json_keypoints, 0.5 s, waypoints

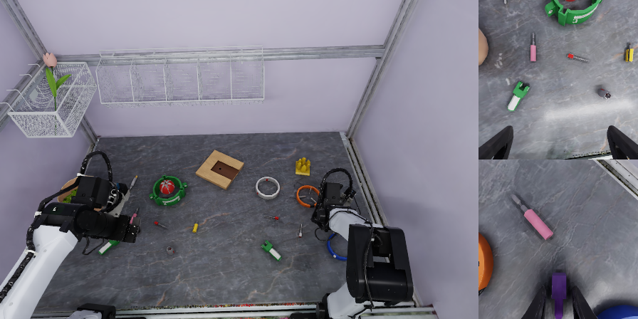R 319 -394 17, 37 -37 -85, -70 -71 0, 28. L 236 269 161, 33 -6 -94, -17 -99 0, 93. Camera -106 -60 888, 63 -1 -78, -2 -100 -1
{"right": {"points": [274.4, -349.6, 119.3, 335.7, -377.1, 17.1, 302.2, -410.9, 17.1]}, "left": {"points": [196.1, 276.3, 273.9, 226.1, 213.3, 161.0, 245.1, 324.9, 160.6]}}

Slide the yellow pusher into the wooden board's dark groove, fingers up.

{"right": {"points": [274.3, -337.9, 149.0, 337.6, -356.4, 45.8, 306.8, -394.5, 45.4]}, "left": {"points": [195.9, 275.4, 275.8, 225.9, 212.6, 162.8, 244.7, 324.2, 162.4]}}
